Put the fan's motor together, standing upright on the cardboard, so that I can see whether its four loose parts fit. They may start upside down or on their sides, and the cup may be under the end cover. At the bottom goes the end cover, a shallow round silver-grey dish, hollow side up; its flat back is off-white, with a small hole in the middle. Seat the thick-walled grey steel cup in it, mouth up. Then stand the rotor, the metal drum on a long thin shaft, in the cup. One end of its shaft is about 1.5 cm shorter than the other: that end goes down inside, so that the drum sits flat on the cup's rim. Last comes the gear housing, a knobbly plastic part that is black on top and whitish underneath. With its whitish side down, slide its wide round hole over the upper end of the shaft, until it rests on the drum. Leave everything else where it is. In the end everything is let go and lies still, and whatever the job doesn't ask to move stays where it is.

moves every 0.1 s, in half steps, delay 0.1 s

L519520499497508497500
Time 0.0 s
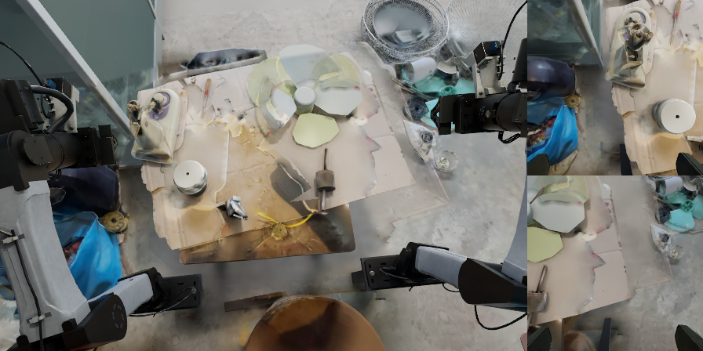C571 R592648332497587549600500508092 L415649317495587548600501509092

L535538499495514497500
L553554495493520496500
L564554493495524495500
L560546490497524495500
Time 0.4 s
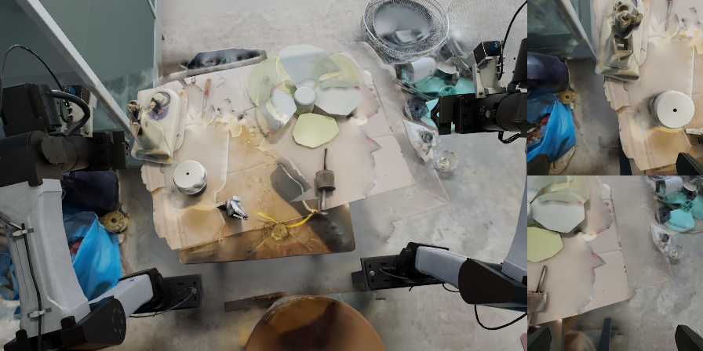C571 R592648332497587549600500508092 L420657317499590543600500502092

L560548490498524493500
L564552493496526493500
L564550491496524491500
L564552493496524491500
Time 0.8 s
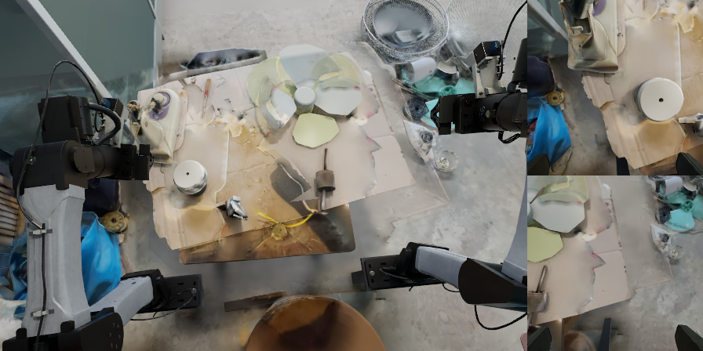C571 R592648332497587549600500508092 L429667316507592539599497490092

L564552491496524491500
L560550490496524491500
L553546493496520493500
L544538497498516493500
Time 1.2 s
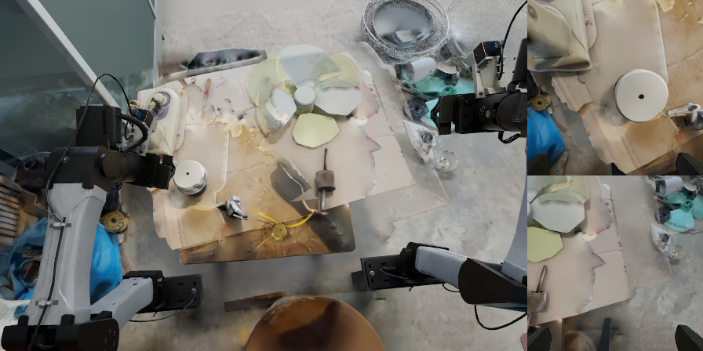C571 R592648332497587549600500508092 L438677315514593533597493478092

L537532499500512494500
L531530500500510494500
L527526499500508494500
L521518499499506496500
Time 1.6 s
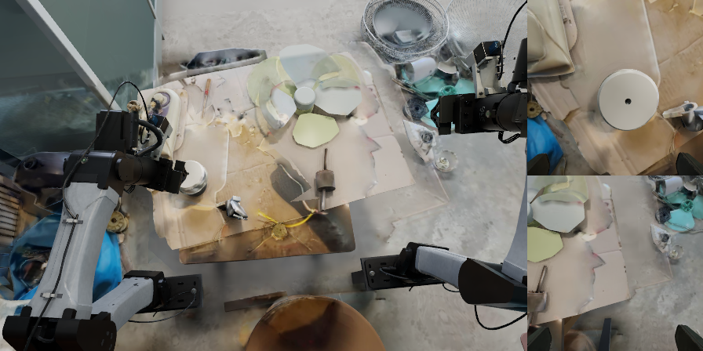C571 R592648332497587549600500508092 L443682315517593531596492472092

L519514499499504496500
L516514500
L516518500
L516520500497502495500
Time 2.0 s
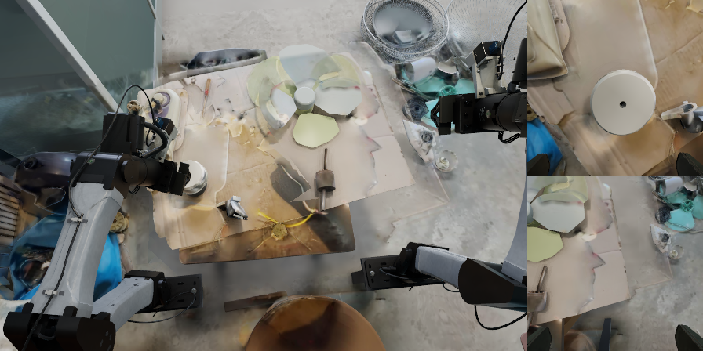C571 R592648332497587549600500508092 L444685315518593531595492470092

L516520500497504495500
L514516501
L513510499
L512506501
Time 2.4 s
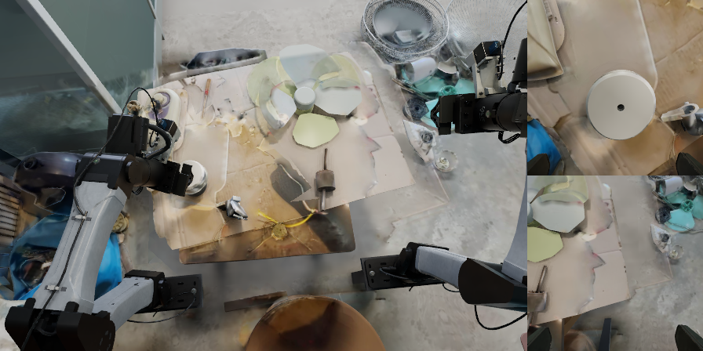C571 R592648332497587549600500508092 L445687315518594530595491469092

L512504501
L510504500
L510504500
L510504500
L510504500
L510504500
L509504498
L506504500
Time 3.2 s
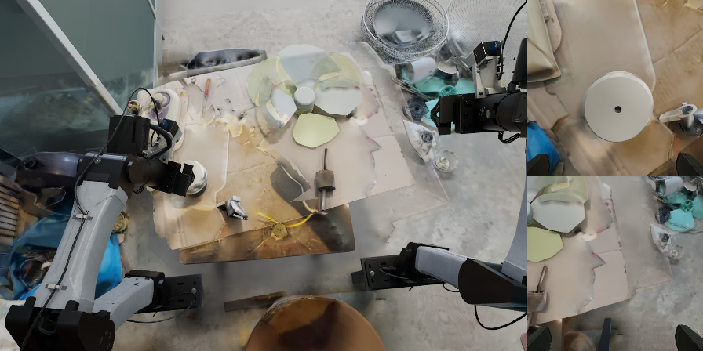C571 R592648332497587549600500508092 L446687315520593530594490468092

hold
hold
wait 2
L502506500
L503510503
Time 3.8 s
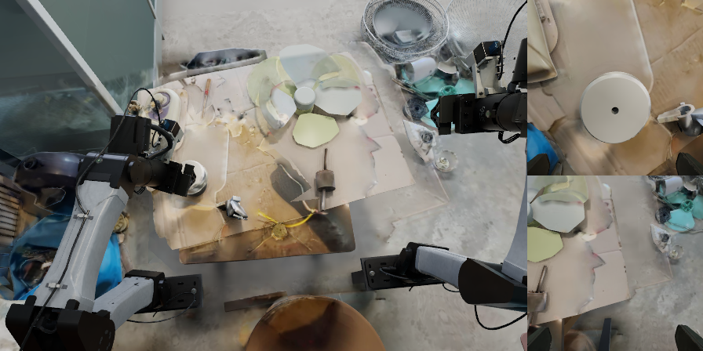C571 R592648332497587549600500508092 L446688315521593530594489468092

L505514503
L505516505
L503516505498498500500
L501512502
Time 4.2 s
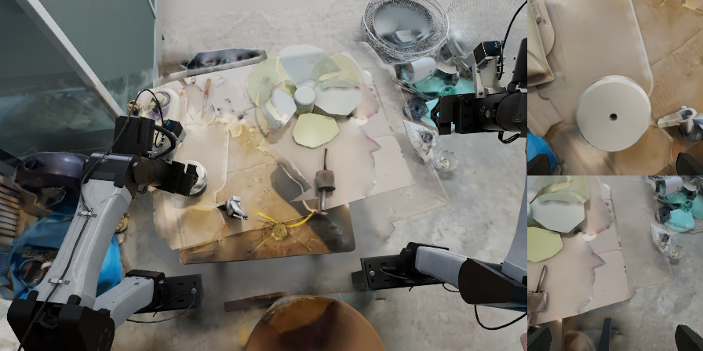C571 R592648332497587549600500508092 L447690316521593530594489468092

L501510502
L503512505
L503514505
L503516503
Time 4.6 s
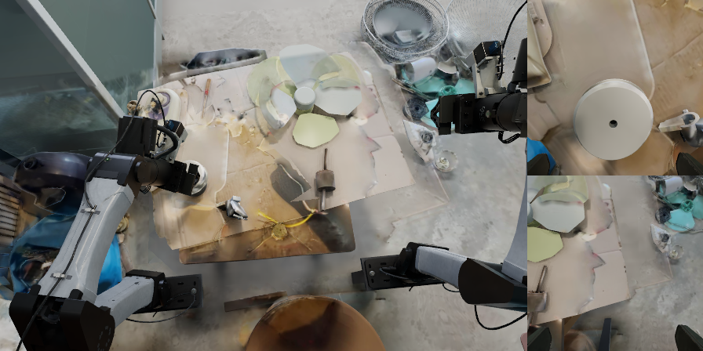C571 R592648332497587549600500508092 L448692317521593529594489468092

L503516503
L503516505498500500500
L501516504
L503516505
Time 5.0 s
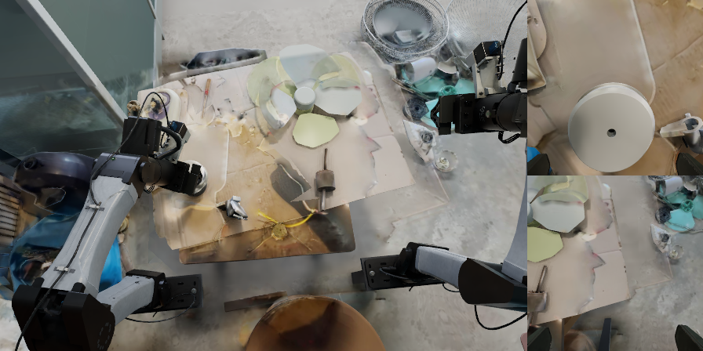C571 R592648332497587549600500508092 L449695318521593529594488468092

L503516505
L503516503
L503516503
L503516503
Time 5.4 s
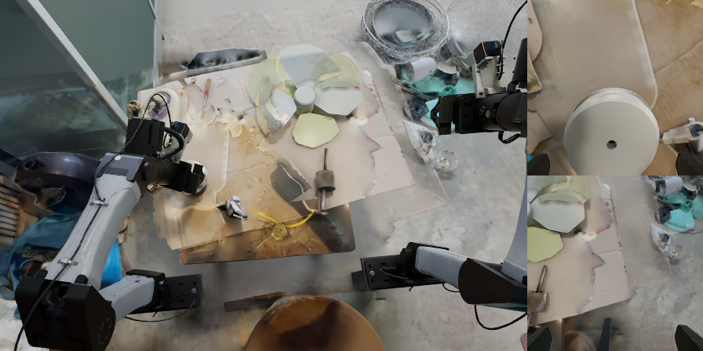C571 R592648332497587549600500508092 L449698319522593529594488468092

L503516505
L501516502
L501518504
L501514502
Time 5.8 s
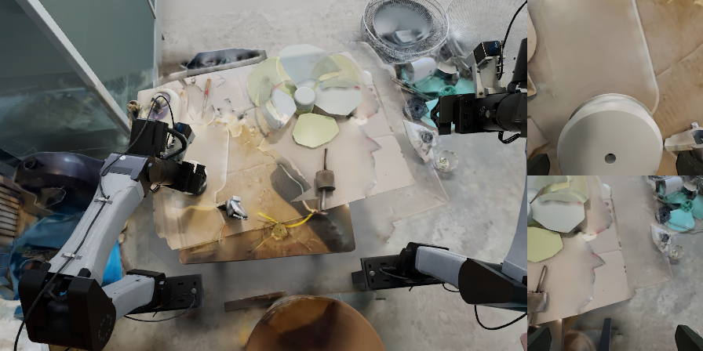C571 R592648332497587549600500508092 L450700320522593529594488468092

L501514502
L501514502
L501518504
L501516504
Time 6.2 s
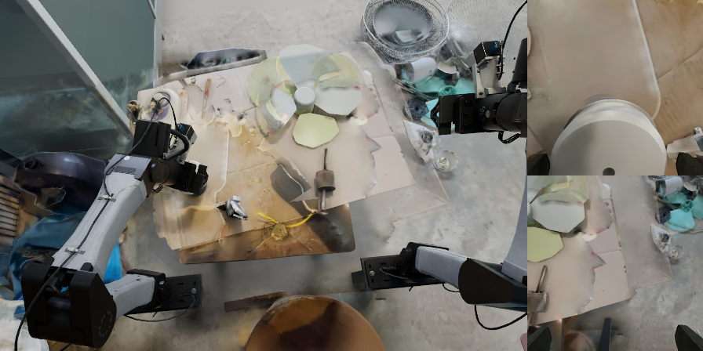C571 R592648332497587549600500508092 L451703320522593529594487468092

L500510502
L498504500
hold
L496500501
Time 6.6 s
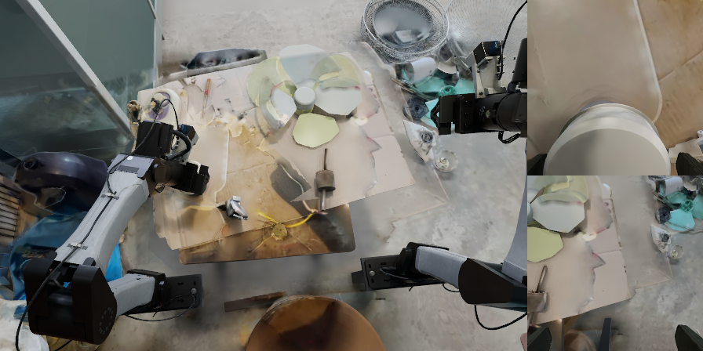C571 R592648332497587549600500508092 L451704320522593528594487468092

L496500501
hold
hold
hold
L496500501
hold
L496500501
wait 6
L500494502
L498492501
L497488503
L497486503
L499486504
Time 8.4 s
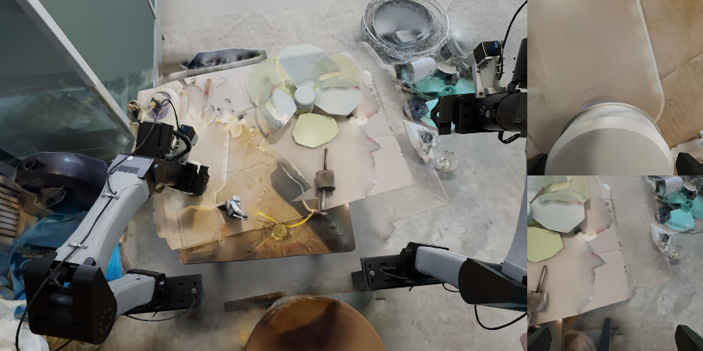C571 R592648332497587549600500508092 L451705320521594528594488468092

L499484506
L500484508
L500484508
L500484508
L500484508
L500484508
L500484508
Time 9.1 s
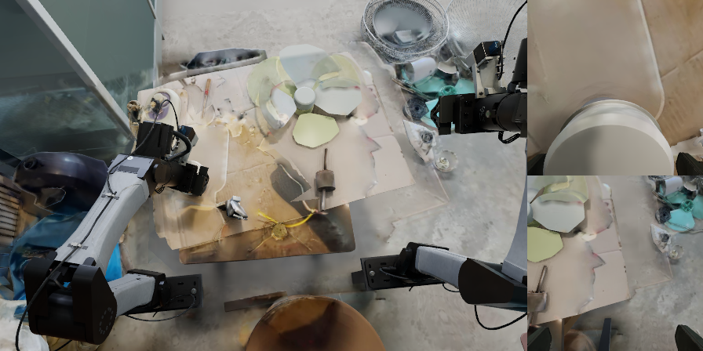C571 R592648332497587549600500508092 L451705320521594527594488469092

L500484510
L500486510
L500490506
L501492504
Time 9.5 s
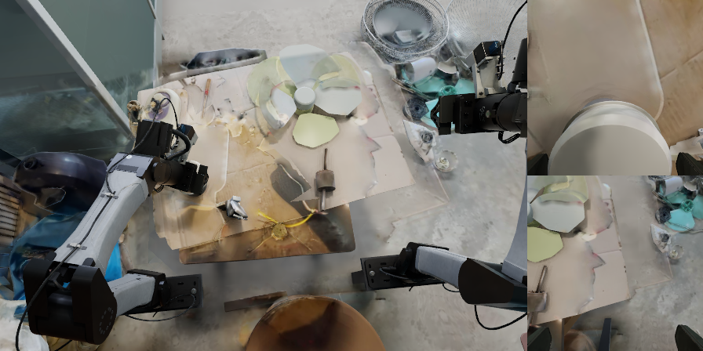C571 R592648332497587549600500508092 L451704320521594528594488468092

L501492504
L501494504
L501494504
L499494504
L500494502
L500496502
L501496502
L501496502
L501496502
L501496502
L501496502
L501496502
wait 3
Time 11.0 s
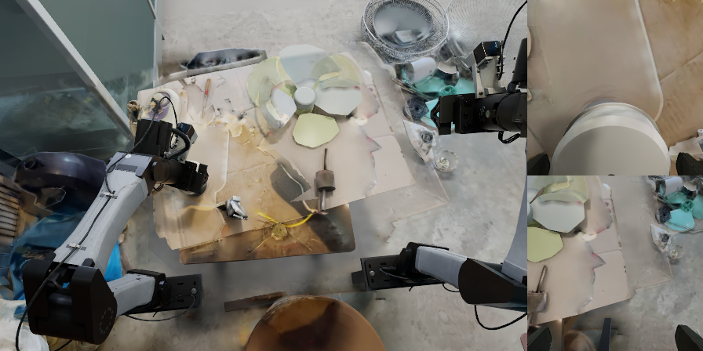C571 R592648332497587549600500508092 L451703321521594528594488468092

hold
L500498500500500500460
L500498500500500500460
L502500500500500500460
L502500500500500500460
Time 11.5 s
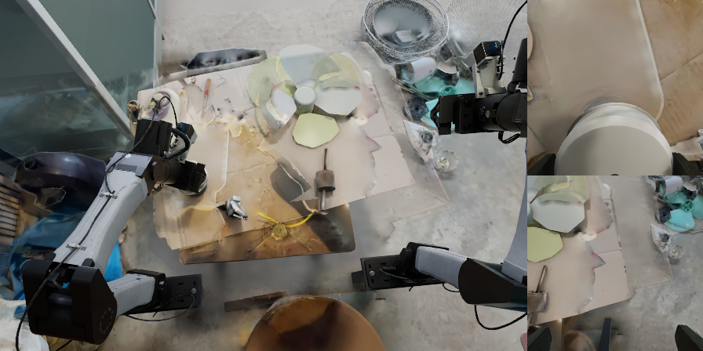C571 R592648332497587549600500508092 L451703321521594528594488468081

L502500500500500500460
hold
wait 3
R487502495505492505460 L502480500
R474504489510486511460 L500458502
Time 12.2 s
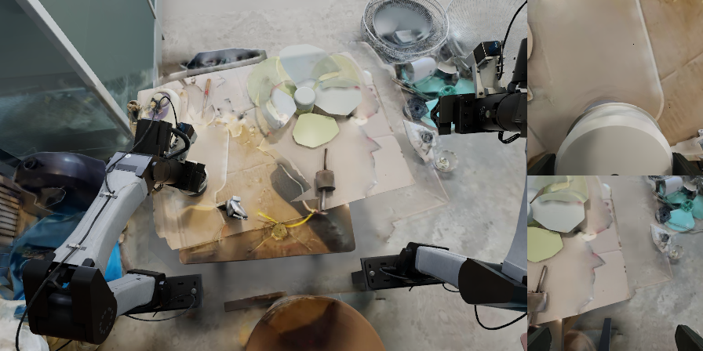C571 R592648332496587549600500508082 L450703321521594528594488468081

R453502482518474517463 L503432505503500497490
R438494476523466522481 L507418506
R429494472527462525491 L519418505503498486490
R426496473526460527500 L532422506501498478490
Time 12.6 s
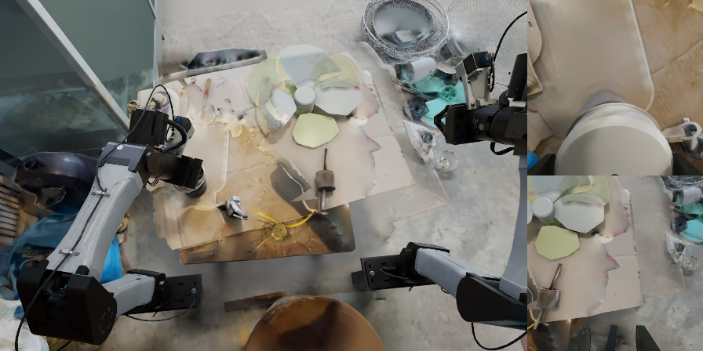C571 R586650329484583554598506519035 L451693320521594526594488469081

R424498473526458529500 L549438502498494467490
R424496473526456529500 L562450499494494457490
R422496472528456530500 L569460495489492452490
R421494470528456530500 L576460492486492447490
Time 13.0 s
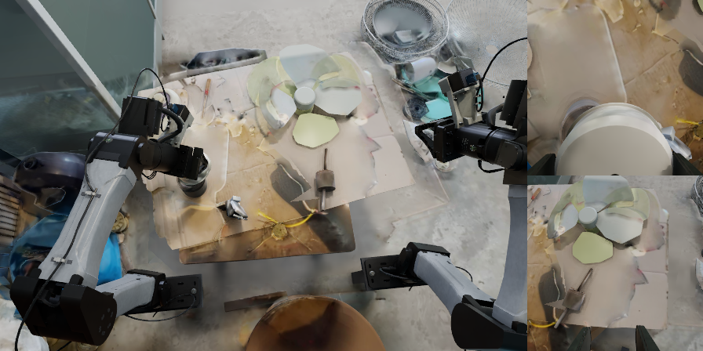C571 R576652325463572559591515538034 L456684322533590527592475471081

R421494468528456530500 L581462491485492445490
R421492468528456530500 L584460492485494445490
R420494466526456529500 L584458494485494443490
R419494463525454531500 L584458492484494442490
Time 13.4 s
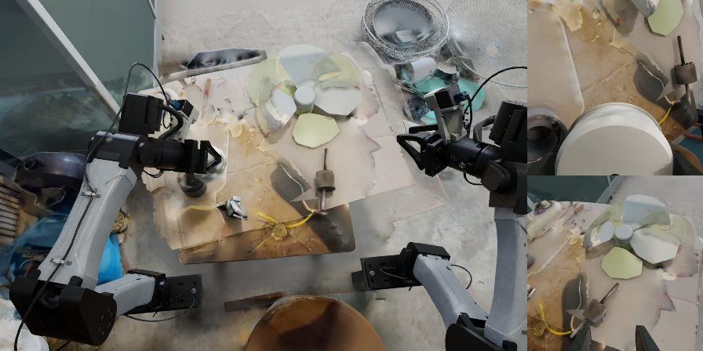C571 R566653322444557560580519556034 L466678321553581525585452477081

R419494461523454531500 L583460488482494442490
R421496460523454531500 L581464481477496443490
R422496456521454530500 L577472472473496444490
R425498454517456531500 L576472469471496443490
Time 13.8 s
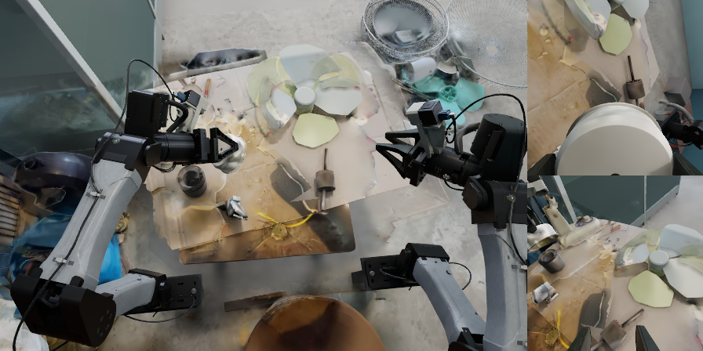C571 R555654319425539554563517576034 L478671324572565526570431481081

R427500455515456531500 L574470467470496445490
R429504453511458530500 L571470464468498447490
R434506452507458529500 L567474463466498448490
R436508453506460526500 L565478465465498450490
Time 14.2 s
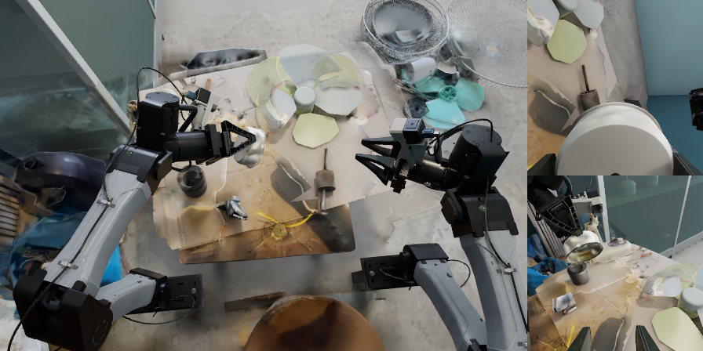C571 R544654315411519541543509590034 L490664325586543527548414484081

R439510456502462523500 L561484464462500453490
R444512459499464520500 L554490464461500457490
R464514472492476515500 L534502469464500470490
R466516481487482509500 L525508473465500477490
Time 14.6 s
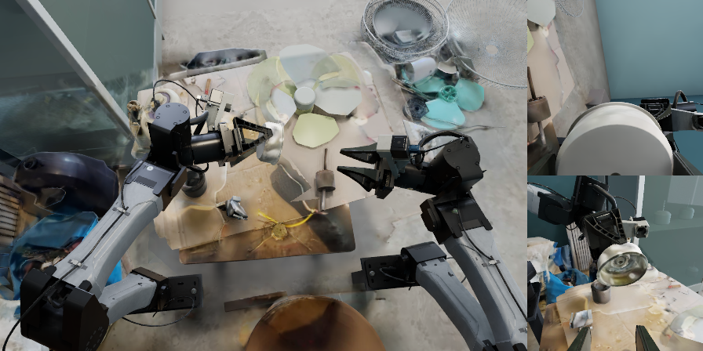C571 R534653309403504524524501597034 L500658323594521525525404489081

R467510485490486506500 L524506479472500479490
R466508487495488505500 L525506482478500482490
R471508493497492505500 L520516484477500486490
R480506499495498503500 L515524491480498491490
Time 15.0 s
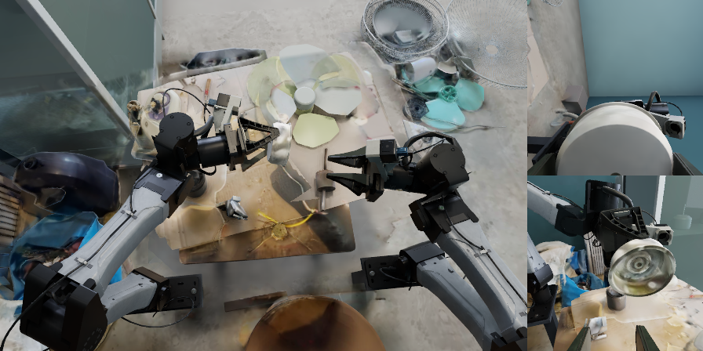C571 R529654306401500514514502599034 L504654321597510523512401496081

R483506502493500502500 L512528495483498494490
R485504502 L511530497484496496490
R483504504 L511528497484496496490
R481504503498502501500 L511526497487498495490
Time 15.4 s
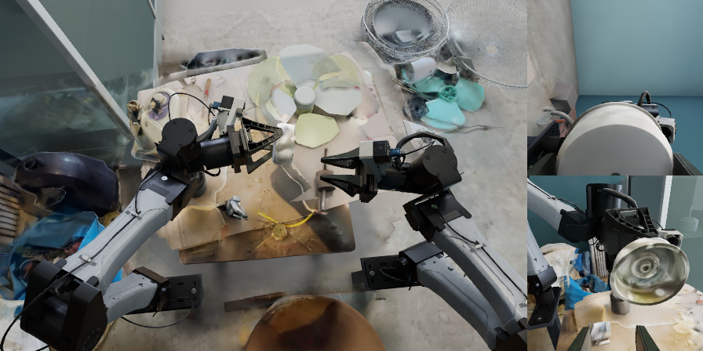C571 R526655306401499512512503599034 L506652320597506523506400499081

R484502504 L509528498486498497490
R491502504 L504532499488498499490
R495502505 L502532499489498501490
R497500503 L502532499491498502490
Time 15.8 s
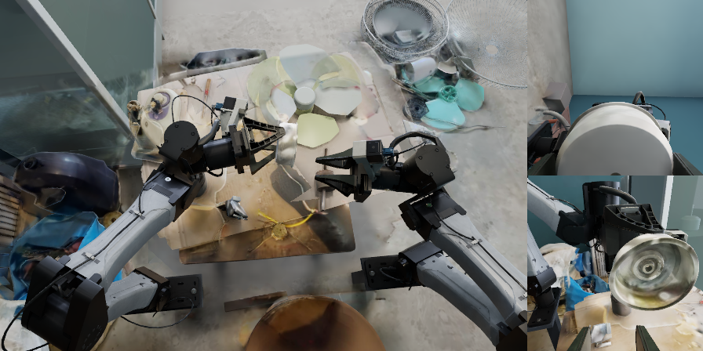C571 R524656306401499512511504599034 L507652320597503523503400501081

L502532499491498502490
L500532498493498502490
L500532498493498502490
L501530496493498502490
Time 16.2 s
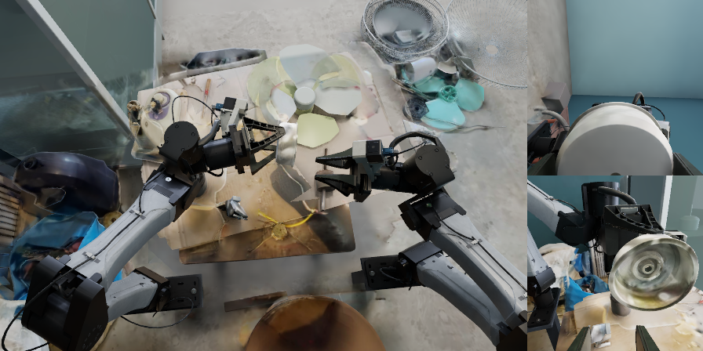C571 R524656306401499512512504599034 L507652320597503523503400502081

L500530498493498502490
L501528496495498503490
L501528496495498503490
L501528496495498503490
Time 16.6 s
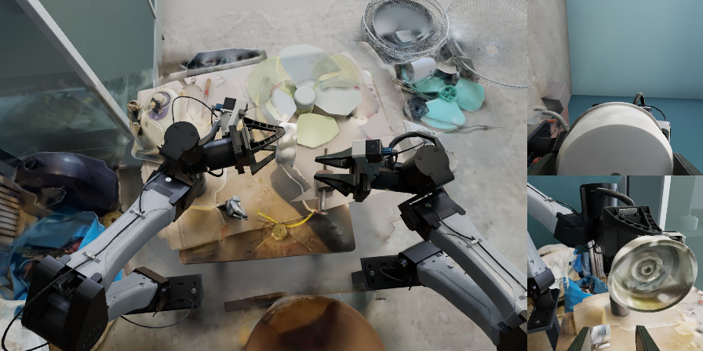C571 R523655306401499513513504599034 L507652320597503523502400503081

L501528496495498503490
L501528496495498503490
L501528496495500503490
L501528496495500503490
L501528496495500503490
L501528496495500503490
L501528496495498503490
L500524498
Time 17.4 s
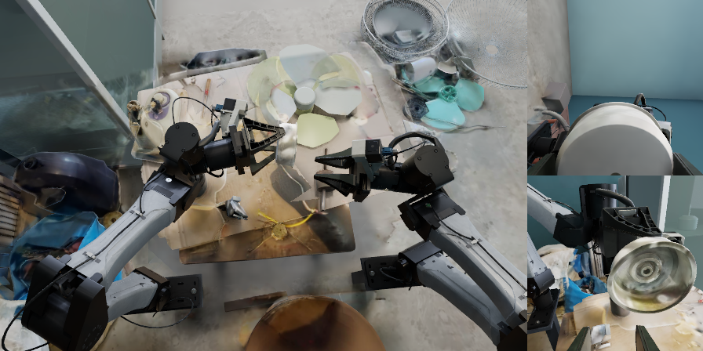C571 R523656307401499513513505599034 L507653320597504523503400504081

L502516500
L502510500
L500510500
L500510500
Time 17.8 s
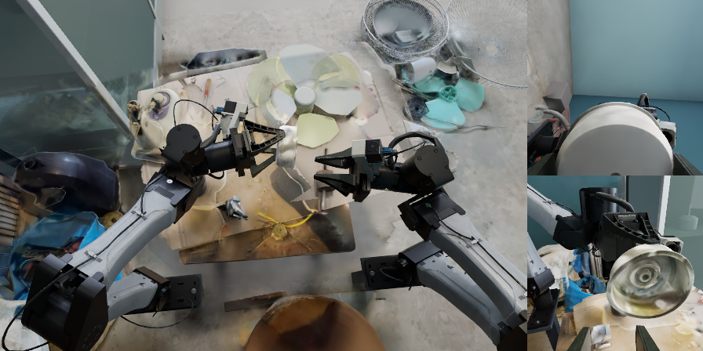C571 R523656307401499513513505599034 L507654319597504524503400504081

L500510500
L500508500
R485500500500498502500 L500510500
R472498503500496506500 L500508500
R459500506500498506500 L500508500
R456504512495502505500 L500508500
R466504512493504502500 L500508500
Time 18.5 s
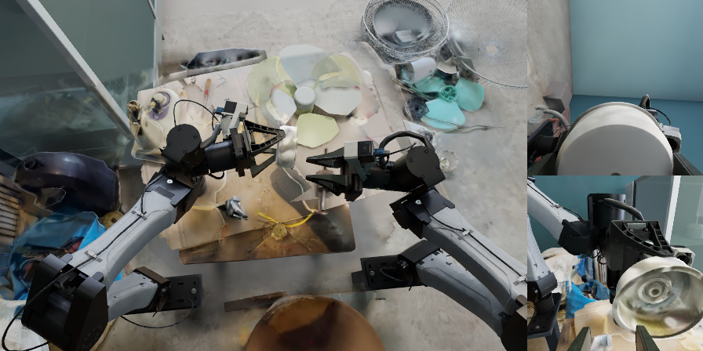C571 R518655306400495508508502600034 L507655319597504524503400504081

R472496514497506503500 L500508500
R474490514499506504500 L500508500
R474488514499506504500 L500504500
R478482513501506502500
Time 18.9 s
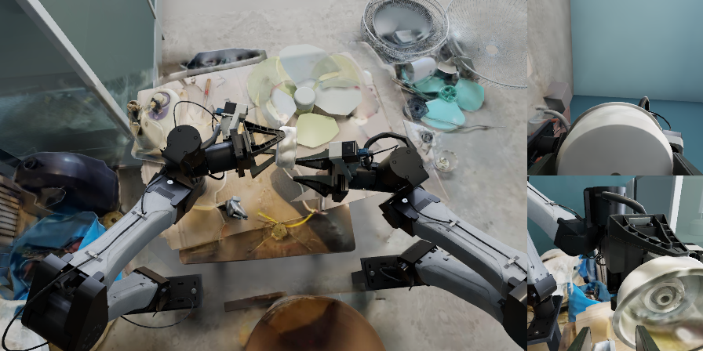C571 R513658306400495508508505600034 L507655319597505524504400505081

R482476514503506503500
R482470514505504505500
R482472514505504505500
R481470512505504505500
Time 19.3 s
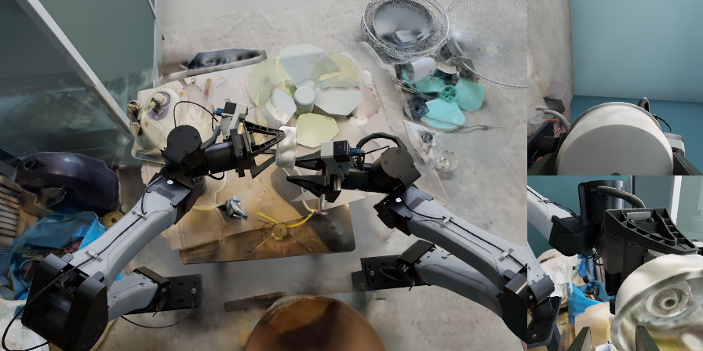C571 R510659307401496509509507599034 L507655319597505524504400505081

R485468511507504506500
R491468510507504506500
R495470511507502504500
R496470509507502504500
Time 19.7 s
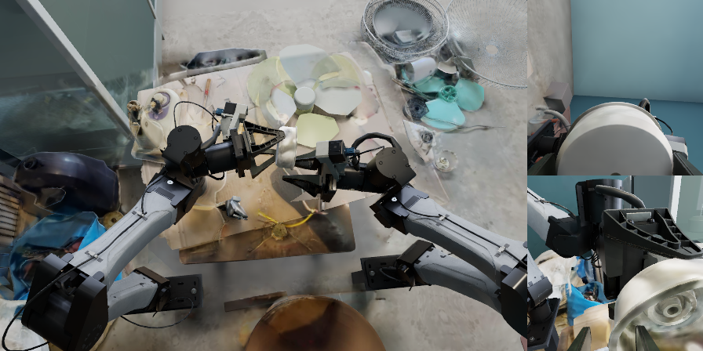C571 R508659307401496510510507599034 L507656319597505524504400505081

R496470507507502504500
R496472507505502503500
R496472507505502503500
R496472507505502503500
R496472507505502503500
R496472507505502503500
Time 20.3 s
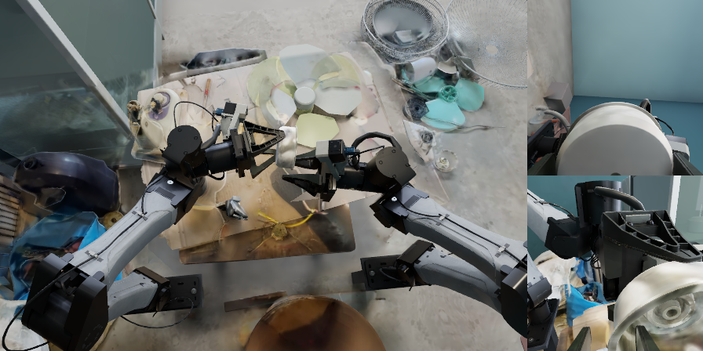C571 R508658307401496511510507599034 L507656320597505525504400505081

R497474503507500504500
R498476501507500506500 L503502497
R498478500507498504500 L503504495
R498482500505498503500 L503502495
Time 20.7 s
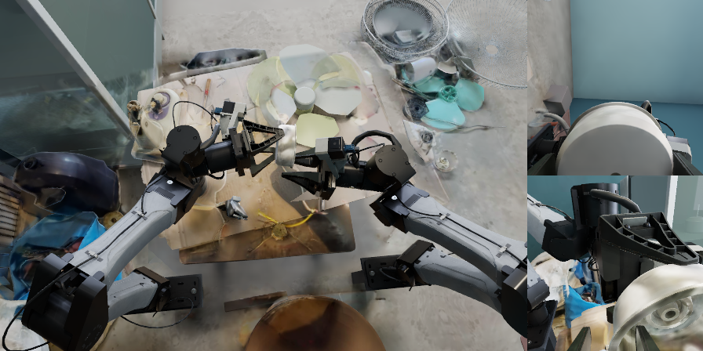C571 R508657308401496512511507599034 L507655320596504526503400504081

R498482500505498503500 L503504495
R498472500509498506500 L503504495
R498462500513496507500 L503504495
R498470500509498506500 L503504495
R499478498507498504500 L503504495
R499488498 L504506493
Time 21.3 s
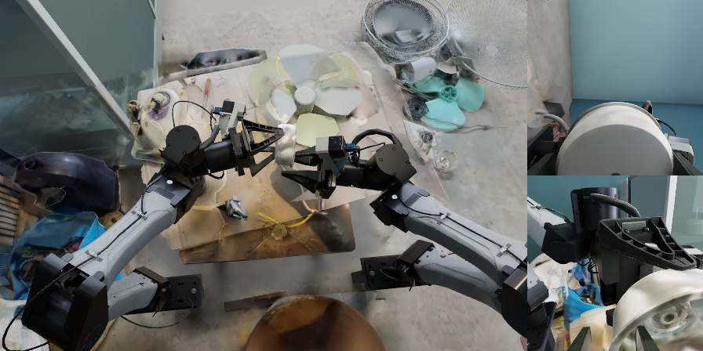C571 R508656308401495512512506599034 L507655321596504526503400504081

R499490496503498503500 L504506493
R499490496 L504506493
R499490498 L504506493
R499490498 L504506493
R499490496 L504504493
R499490496 L504504493
R499490496 L504504493
R499490498 L504504493
R499490498 L504504493
R499490498 L503504495
R499490496503498503466 L503504495
R499490498503498503466 L503504495
R498492491504494501488 L503502495
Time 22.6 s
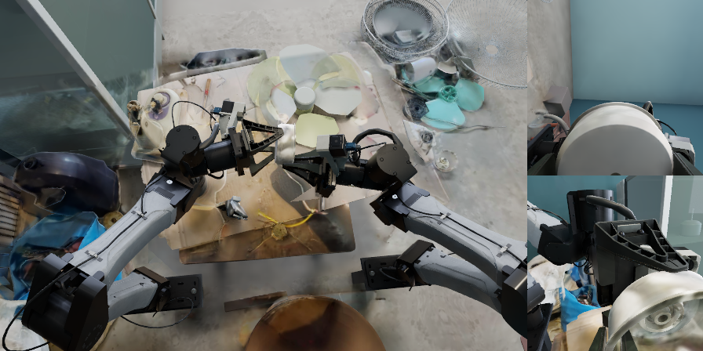C571 R508656309401495514513506599010 L506655321596504527503400504081

R498494491502496500492 L506502491
R498492491502494500492 L506502491500506500490
R498492493501496502492 L504502491
R498492493 L506502491
R498492493 L506502491
R498494493 L506502491
R498494493 L506502491
R498494493 L506502491
R498494493 L506502491
R498494493 L506502491
R498494493 L506502491
R498494493 L506502491500506500514
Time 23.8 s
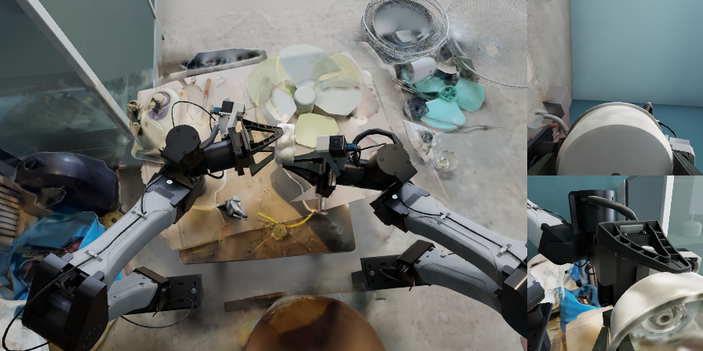C571 R508656309401495513513505599008 L506655321596504527503400505081

R498494493 L506502491500506500511
R498494493 L506502491500506500510
R501496496 L498500501
L492500508
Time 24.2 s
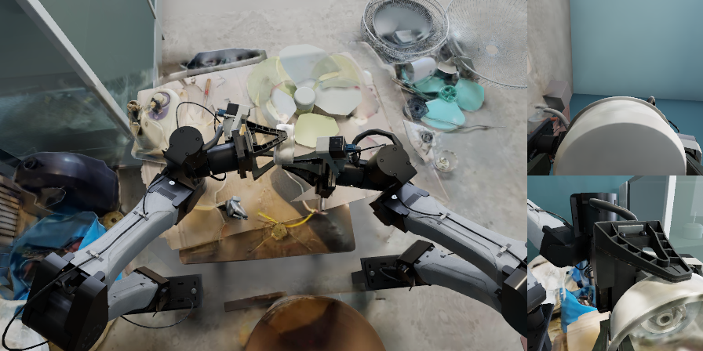C571 R507655309401494512512504599008 L508655319597504523503400505091

L494500509
L474500506
L456498501
L434496494
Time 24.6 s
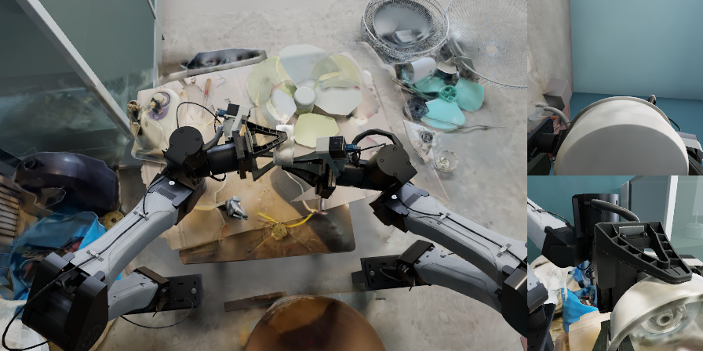C571 R507655308401494511511505599008 L508656318597505522504400505091

R501496502 L416494489
R499508506502502490492 L417494485507496506500
R496520509500502482492 L424496481512498509500
R493534511500502469492 L437496480525498515500
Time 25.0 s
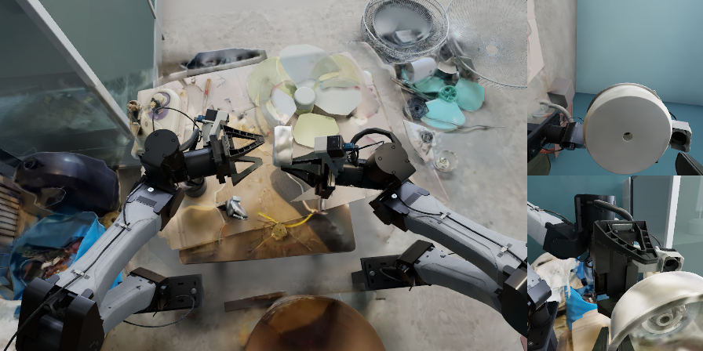C571 R507657308401498510510508599008 L496658316597508524506401509091

R493536511505502464492 L445500482534498521500
R494536509509502463492 L453508482542498529500
R491538510512502462492 L456506487550496531500
R491546512510502459492 L458496494560496534500
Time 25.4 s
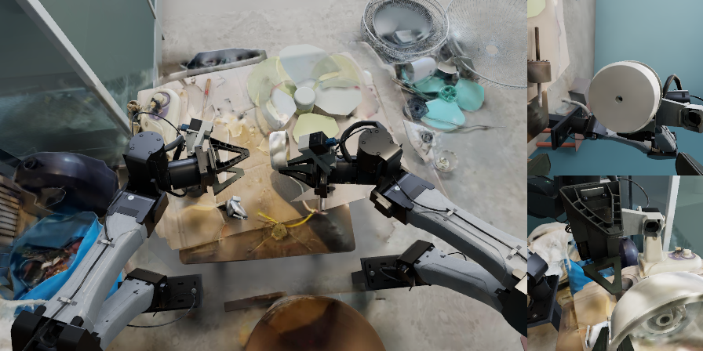C571 R506664309403520510512512599008 L488664311595520524519402506091

R490552516509502457492 L457490499563494536500
R492554516509502455492 L455492505563492538500
R492554516507500454492 L454488511564492539500
R491554518507500454492 L453490513562492540500
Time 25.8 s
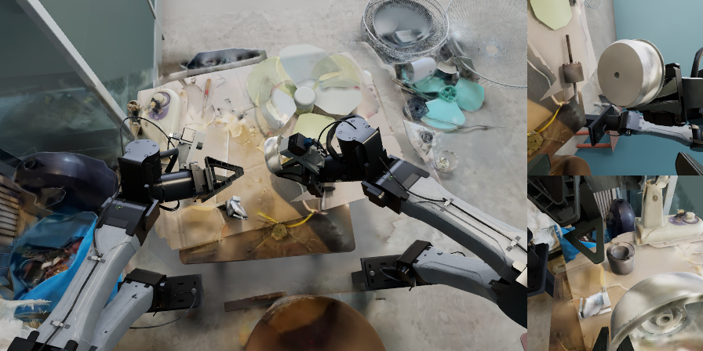C571 R505672310411544509515511598008 L483669307591532527536407489091

R491556518507500454492 L453492513562492542500
R492558516505500454492 L451494513560490542500
R494558517503500453492 L451496513557490543500
R496560517503500453492 L448506510553488544500
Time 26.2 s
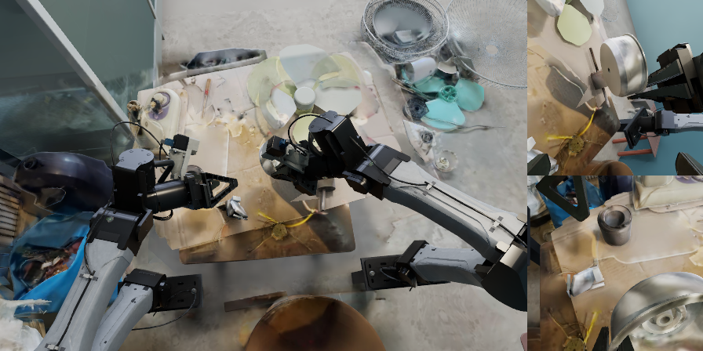C571 R503680311425566507517509598008 L478672305583542536553421469091

R498560518501500453492 L449518508548488545500
R498562516502500451492 L448526503544488546500
R499562514502500451492 L446532501540488547500
R499562514500500451492 L446532501540486547500
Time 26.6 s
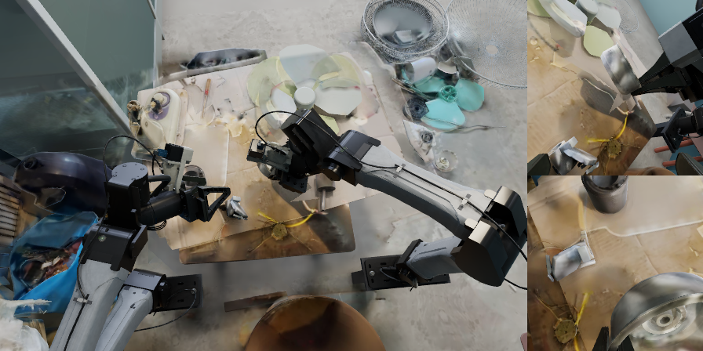C571 R502689313444583505519507598008 L472674303573548548568441456091

R500562515500500451492 L449532499540488545500
R500562516500500451492 L449532499538488545500
R501562513500500451492 L447532499538486547500
R503562513498500450492 L447530499536486546500
